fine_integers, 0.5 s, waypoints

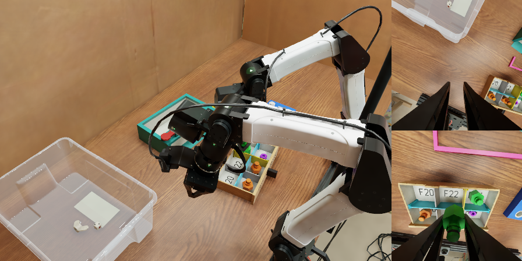R 266 10 96, -2 0 -100, 23 -97 0, 32. L 238 305 193, 26 12 -96, 46 -89 1, 25. Camera -44 666 779, 46 -60 -66, -79 -61 0
26577,1000,9644,-31174,-3707,292,3174,23792,30474,19309,-29633,-7227,-4360,2459

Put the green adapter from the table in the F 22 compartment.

26678,2522,7741,-31364,-2835,296,0,23825,30481,19317,-29635,-7188,-4350,2422
